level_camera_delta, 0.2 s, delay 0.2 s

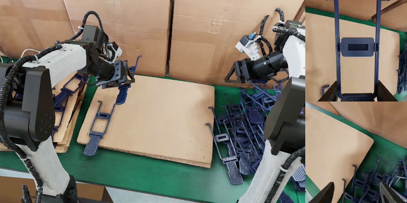R 271 566 516, -47 83 30, 87 37 33, 70. L -94 607 541, 53 80 28, 85 -51 -15, 55. Camera 728, 0 80 60, 100 0 0

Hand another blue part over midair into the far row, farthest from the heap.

R568517502505489458501 L448532521502501548489
